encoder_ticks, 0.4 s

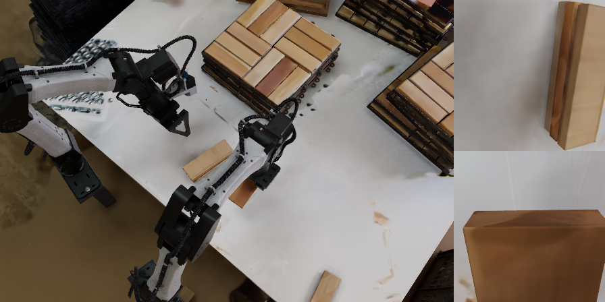R joints 15 117 98 -72 0 -1, 373 -129 87, -1 0 -100, 27 -96 0, 45. L joints -10 84 60 -48 24 -22, 292 107 115, 20 -46 -87, 9 -87 48, 93. Camera 112 -355 1125, 22 30 -93, 80 -60 0
2217,3375,3160,1229,2046,2040,45,1930,3005,2727,1503,2326,1794,93

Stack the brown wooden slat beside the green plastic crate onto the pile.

2333,3375,3207,1187,2047,2257,32,2010,2932,2647,1564,2440,1855,94
